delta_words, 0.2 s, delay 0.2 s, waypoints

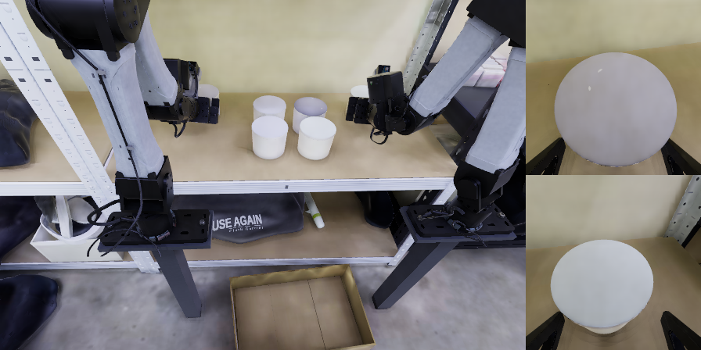R 323 438 701, 15 41 90, 99 -3 -15, 93. L -167 449 685, 10 56 82, 99 0 -12, 94. Camera 970, 2 72 69, 100 -3 0

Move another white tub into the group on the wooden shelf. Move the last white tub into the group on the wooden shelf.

R left 5 down 1 away 21 tipaway 2 ccw 3 tipleft 1 open 1 L right 5 up 4 away 29 tipaway 4 open 1
